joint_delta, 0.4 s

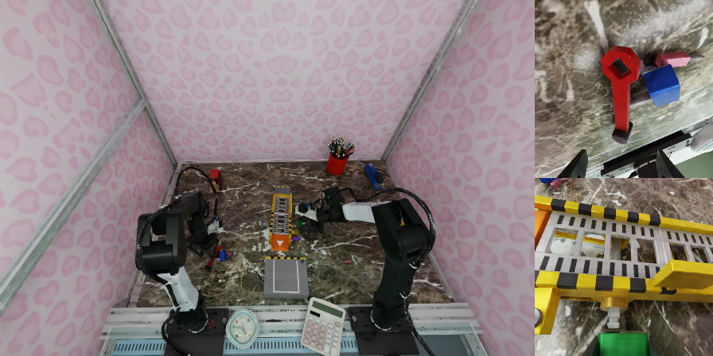R joints 16 112 58 -12 -45 -57, 342 -73 31, 8 77 -63, 99 -11 -1, 37. L joints 4 102 64 -77 6 28, 204 298 55, -42 -13 -90, -32 -90 28, 55. Camera -122 59 876, 65 1 -76, -1 -100 -2

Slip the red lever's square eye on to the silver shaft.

R500500500500500500488 L498500499490505505501
